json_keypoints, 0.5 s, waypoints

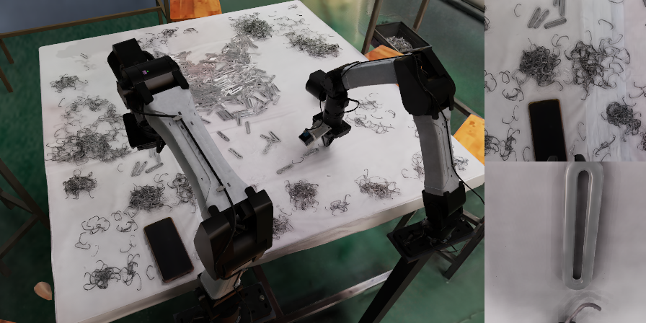R 383 -196 15, -1 -3 -100, 98 21 -1, 3. L 272 316 315, 47 -2 -88, -3 -100 1, 12. Camera -293 356 847, 62 -25 -74, -36 -93 0
{"right": {"points": [383.6, -192.6, 135.0, 371.3, -198.2, 15.2, 394.1, -193.2, 14.9]}, "left": {"points": [215.6, 318.8, 420.6, 271.2, 300.1, 314.6, 272.3, 332.4, 314.4]}}

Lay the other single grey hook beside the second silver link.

{"right": {"points": [383.6, -192.5, 135.0, 366.3, -199.2, 15.3, 399.1, -192.0, 14.8]}, "left": {"points": [215.7, 318.9, 420.7, 271.3, 299.6, 314.8, 272.4, 332.9, 314.6]}}
